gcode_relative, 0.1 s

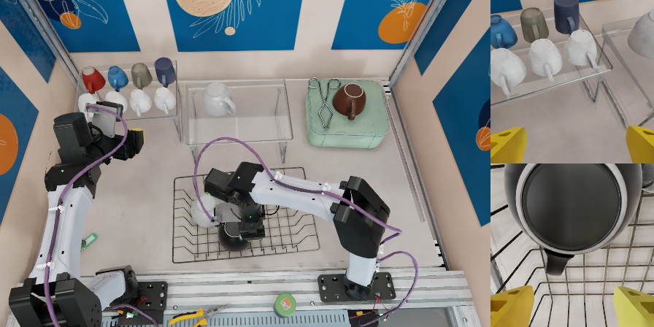R 163 -34 93, -1 -11 -99, 100 1 -1, 55. L 362 291 261, 83 -23 -51, -27 -96 1, 70. Camera -144 2 964, 49 -2 -87, -4 -100 0

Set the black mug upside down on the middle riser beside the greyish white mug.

T1 G91 G1 X-0.2 Y-1.2 Z-5.6 A-0.2 B0.0 C0.0 S56.1
T2 G91 G1 X0.0 Y0.0 Z0.0 A0.0 B0.0 C0.0 S69.9
